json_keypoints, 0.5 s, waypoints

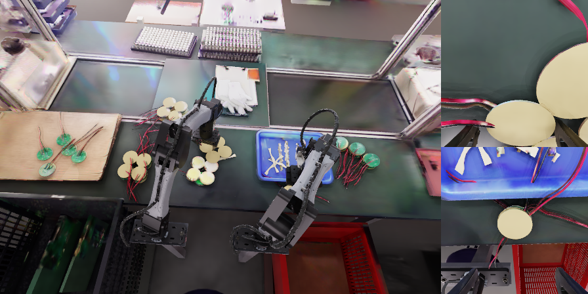R 186 -314 133, -1 0 -100, 0 -100 0, 76. L 389 54 19, -8 3 -100, -21 -98 -2, 75. Camera -160 -32 964, 50 2 -87, 7 -100 2
{"right": {"points": [187.4, -314.1, 253.4, 186.2, -265.9, 133.5, 186.4, -361.7, 133.3]}, "left": {"points": [398.7, 49.9, 138.6, 379.1, 7.6, 18.2, 398.8, 100.5, 19.9]}}

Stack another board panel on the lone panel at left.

{"right": {"points": [187.2, -314.1, 253.5, 185.8, -265.8, 133.6, 185.9, -362.2, 133.5]}, "left": {"points": [399.8, 49.5, 141.0, 382.8, 22.4, 21.0, 396.2, 85.1, 22.1]}}
